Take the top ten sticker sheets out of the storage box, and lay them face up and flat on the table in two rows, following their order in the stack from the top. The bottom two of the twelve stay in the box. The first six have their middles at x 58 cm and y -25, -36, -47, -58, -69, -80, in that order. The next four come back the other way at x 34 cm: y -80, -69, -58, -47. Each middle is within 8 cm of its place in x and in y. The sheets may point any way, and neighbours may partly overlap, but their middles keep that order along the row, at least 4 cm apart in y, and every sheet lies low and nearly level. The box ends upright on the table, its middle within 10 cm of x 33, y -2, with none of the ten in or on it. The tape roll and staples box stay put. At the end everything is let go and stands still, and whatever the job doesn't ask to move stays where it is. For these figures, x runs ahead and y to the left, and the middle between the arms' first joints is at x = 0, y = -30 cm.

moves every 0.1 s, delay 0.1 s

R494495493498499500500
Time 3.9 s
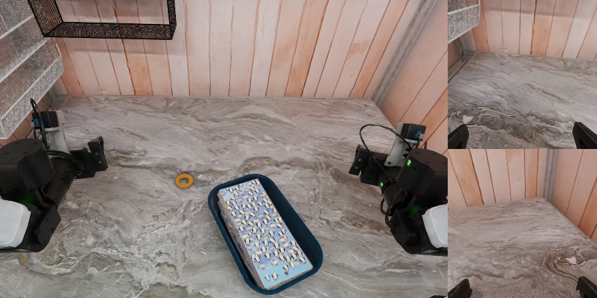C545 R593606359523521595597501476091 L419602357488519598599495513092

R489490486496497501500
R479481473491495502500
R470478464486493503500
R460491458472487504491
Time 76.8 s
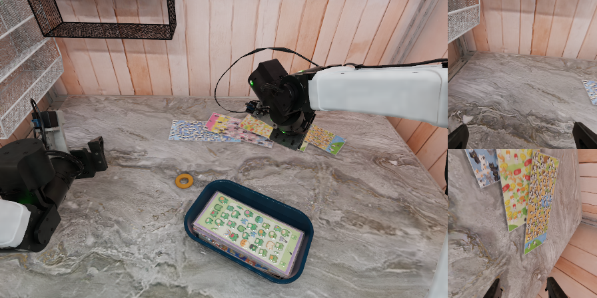C545 R545606370537575555540434563039 L419602357488519598599495513092

R467497414483500509500
R466494415484501509500
R467494414483501509500
R467494413483501508500
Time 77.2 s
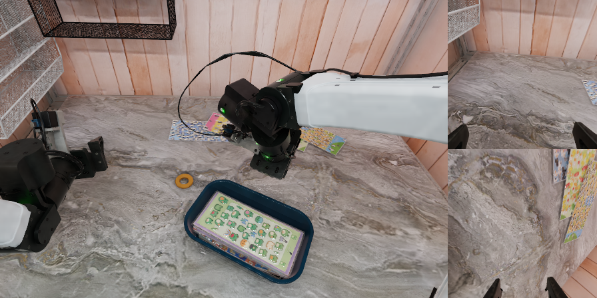C545 R530606345527585545541448575039 L419602357488519598599495513092

R468494414483502508500
R470493417483502508500
R471490422484502508500
R477493437487503508500
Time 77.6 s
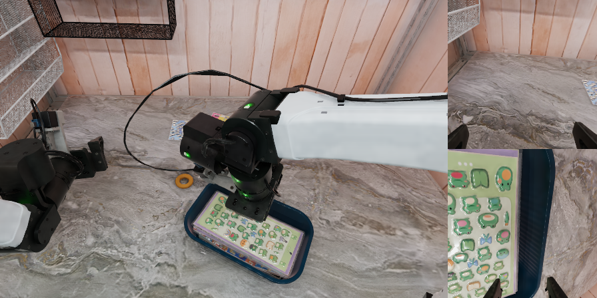C545 R516608319519593531540464584039 L419602357488519598599495513092

R481497451490504507500
R493504471493505505500
R501509486496505502500
R506507494498504501500
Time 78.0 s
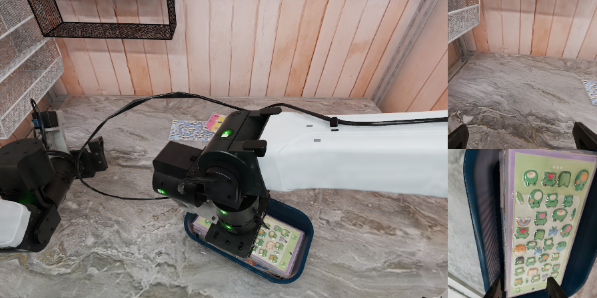C545 R509609305513597522541474588039 L419602357488519598599495513092

R505502497499503500500
R503497499
R503496499
R504496499
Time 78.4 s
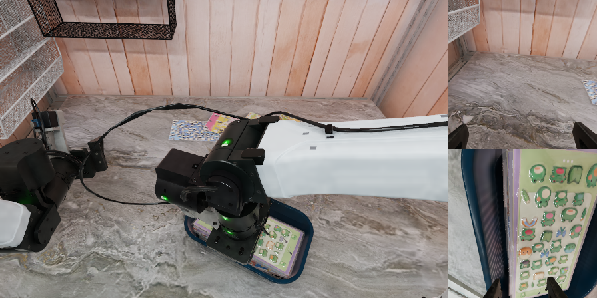C545 R510611304513597521542475587039 L419602357488519598599495513092

R504496499
R504496499
R504496499
R504496499
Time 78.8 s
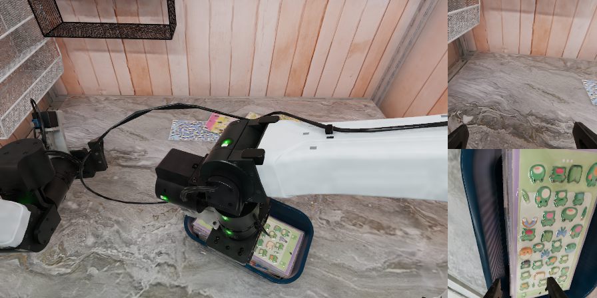C545 R510611304513597521543476587039 L419602357488519598599495513092

R503496499
R502496500
R501496500
R500497500
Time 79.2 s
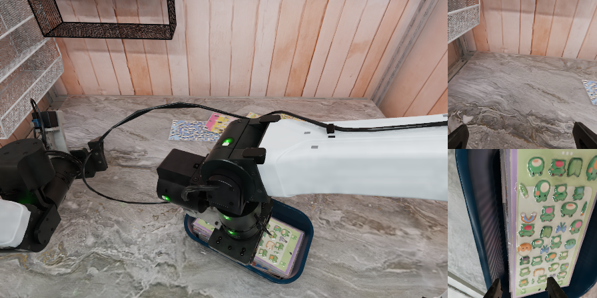C545 R511611304514597520544476587039 L419602357488519598599495513092

hold
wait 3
R500506501
R501512502
R502521504499501500500
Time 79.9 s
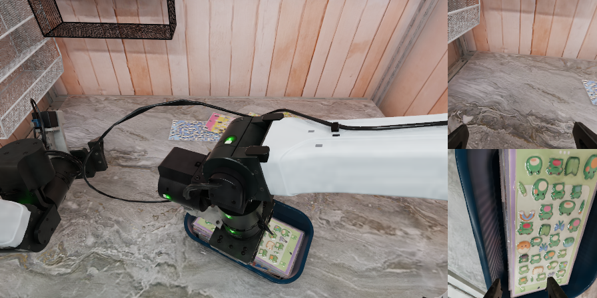C545 R511611304514597520544476586039 L419602357488519598599495513092

R504528504
R503530504
R501531503
R498527503
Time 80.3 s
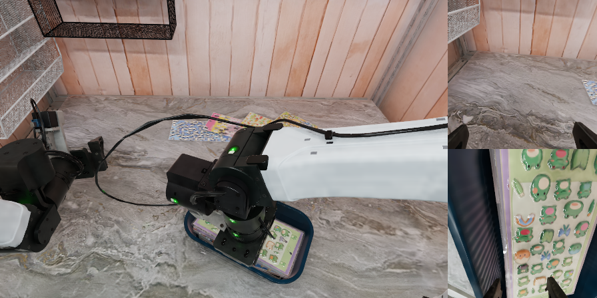C545 R513616305514597519546476585039 L419602357488519598599495513092

R498524503
R498520502
R500517501
R502515502498499498500
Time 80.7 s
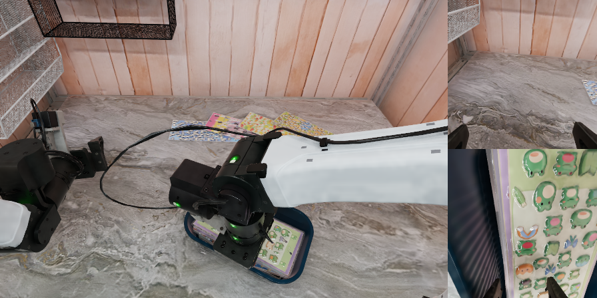C545 R512619306512597520547476585039 L419602357488519598599495513092

R504514504498499497500
R506514505498498497500
R506514506498498497500
R506514505498497497500
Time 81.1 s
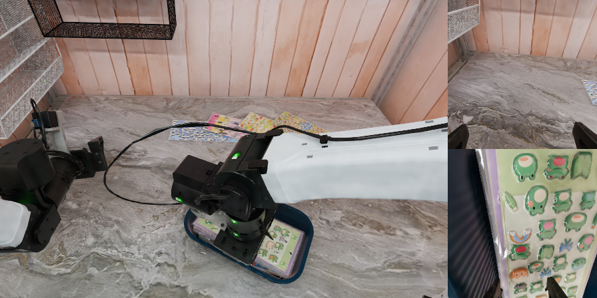C545 R512619307512597520548477585039 L419602357488519598599495513092

R506514505498497497500
R505513503499497497500
R504513501499498497500
R504512500496498498500
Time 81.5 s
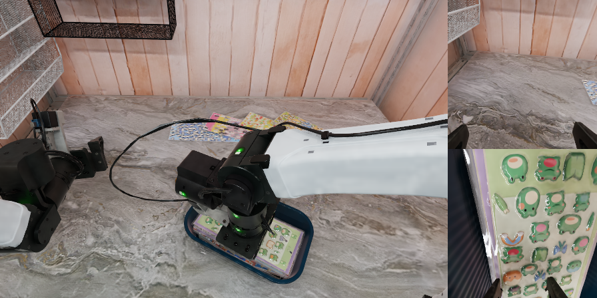C545 R513619309512597520548477585039 L419602357488519598599495513092

R504512499493498500500
R504512499494498500500
R503511499495498499500
R503511499497498498500
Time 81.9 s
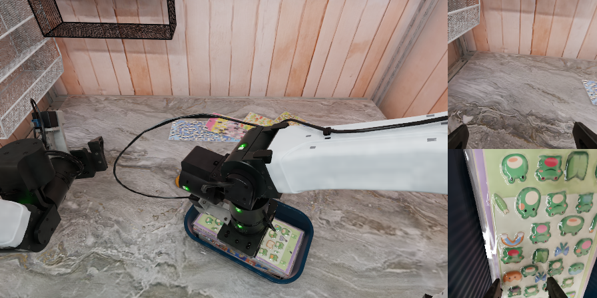C545 R513620309510598516548482586039 L419602357488519598599495513092

R503511499498498497500
R503511499498498497500
R503510499499498497500
R503510499499498497500
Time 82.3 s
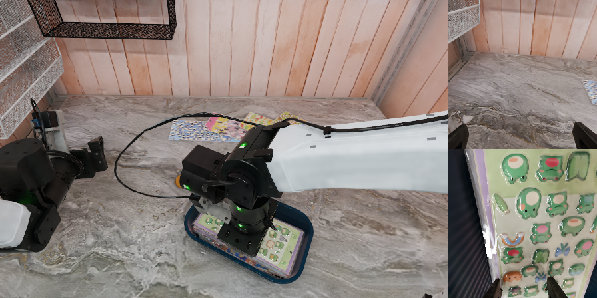C545 R513620309509598515548482586039 L419602357488519598599495513092

R503510499499498497500
R503510499
R504510499
R504509499
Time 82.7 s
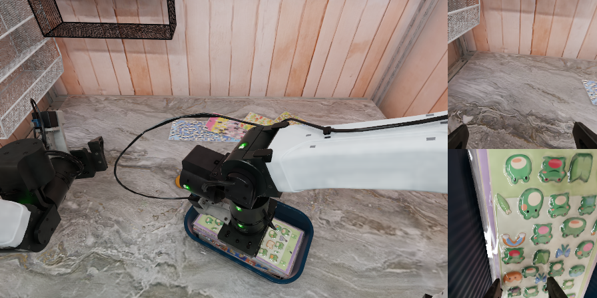C545 R513620309509598515547482587039 L419602357488519598599495513092

R504509499
R504509499
R504509499
R504509499
R504503499
R504495499
R504492499500501497512
R504488499500501497512
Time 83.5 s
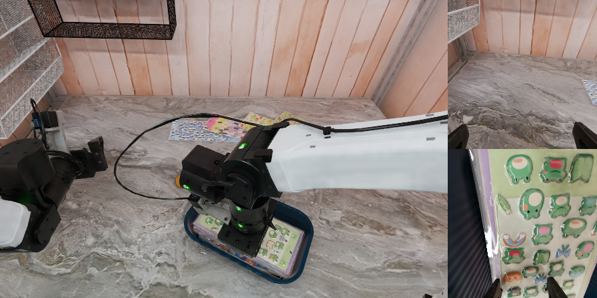C545 R513620309509598515546482587041 L419602357488519598599495513092

R501488496501501497507
R495487494
R493491494
R494495494
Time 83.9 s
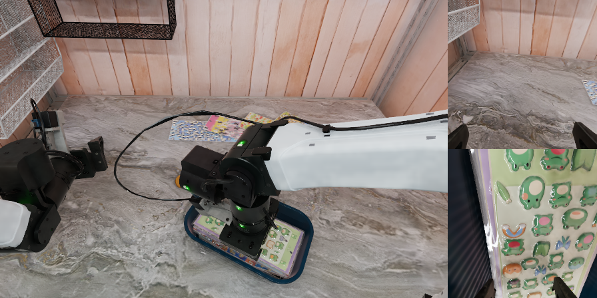C545 R514619308512598514545482587050 L419602357488519598599495513092

R495500497
R497505500
R498507501
R498509501
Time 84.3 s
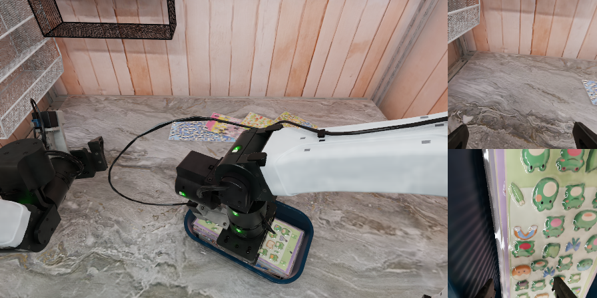C545 R513620306513598514545482587050 L419602357488519598599495513092

R498506501
R497504502502501502500
R497504502
R497504501
